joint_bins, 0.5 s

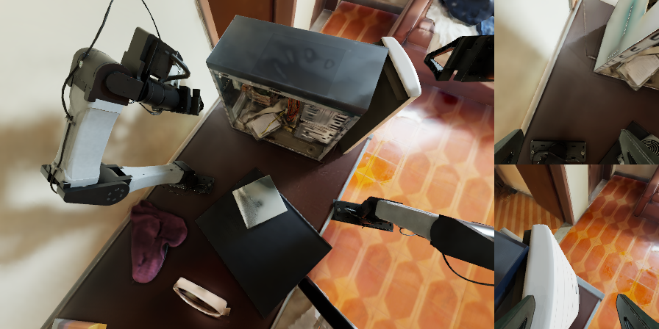R joints -2 75 107 -72 -15 -5, 307 -317 399, 75 23 -62, 22 -97 -10, 77. L joints -26 65 91 -91 -12 -24, 197 292 295, 45 1 -89, 2 -100 0, 92. Camera -79 -2 713, 27 16 -95, 20 -97 -11

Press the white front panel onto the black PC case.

160 123 113 147 151 133 211 128 128 128 128 128 128 255
